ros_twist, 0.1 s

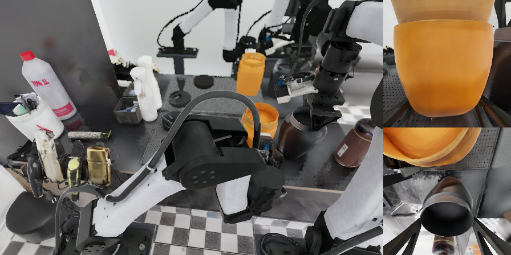R 329 -270 151, -3 0 -100, 100 -8 -3, 88. L 295 -133 52, 100 -6 -3, -6 -100 -2, 90. Camera -105 -2 539, 69 10 -72, 10 -99 -4

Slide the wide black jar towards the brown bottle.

right_twist: {linear: {x: 0.002, y: -0.009, z: 0.000}, angular: {x: 0.00, y: 0.00, z: -0.62}}
right_gripper: {position: 0.083}
left_twist: {linear: {x: 0.000, y: 0.000, z: 0.000}, angular: {x: 0.00, y: 0.00, z: 0.00}}
left_gripper: {position: 0.085}
